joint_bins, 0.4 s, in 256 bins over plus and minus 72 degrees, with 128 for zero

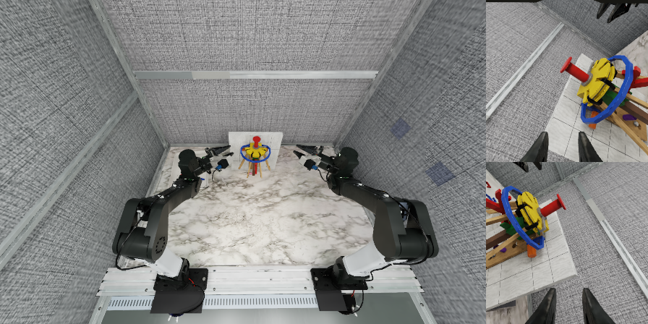R joints -1 95 54 46 -55 -60, 437 -170 288, 58 81 5, 32 -28 90, 27. L joints -8 96 53 47 47 54, 434 124 285, 58 -81 7, -40 -35 -85, 31. Camera -57 67 796, 64 0 -77, 0 -100 0

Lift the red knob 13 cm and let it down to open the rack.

132 101 115 95 146 173 73 116 121 134 110 100 77 88
